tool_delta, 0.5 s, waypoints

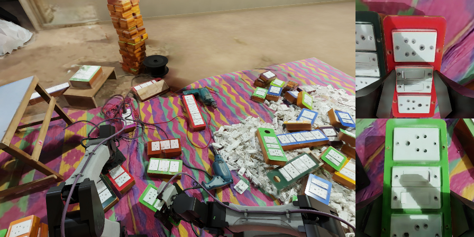R -61 726 222, -75 50 43, 49 -1 87, 81. L -309 726 390, -33 90 28, 70 3 72, 57. Camera 816, -1 72 70, 100 2 0

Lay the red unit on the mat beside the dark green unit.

R500501500500500500484 L504503499497502500459
